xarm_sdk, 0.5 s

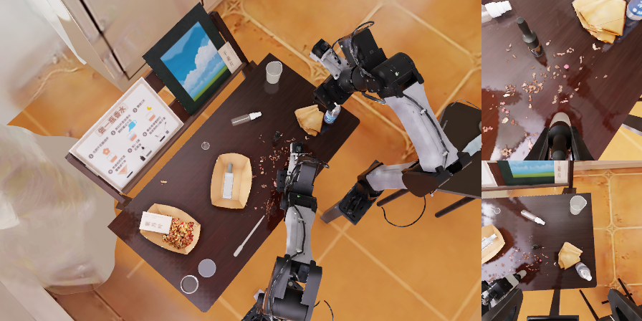R 273 -278 303, 47 -2 -88, -3 -100 1, 92. L 213 -110 59, 39 -44 -81, -76 -65 -1, 21. Camera 128 215 1230, 18 -20 -96, -75 -67 0
right.set_servo_cartesian([272.6, -278.0, 302.7, 179.5, -28.1, -1.6])
right.set_gripper_position(850)
left.set_servo_cartesian([213.3, -110.2, 59.1, -179.0, -36.0, -50.2])
left.set_gripper_position(195)

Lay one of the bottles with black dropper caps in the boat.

right.set_servo_cartesian([272.5, -277.9, 302.7, 179.5, -28.1, -1.6])
left.set_servo_cartesian([216.8, -106.9, 95.9, -179.1, -36.5, -50.6])
left.set_gripper_position(0)
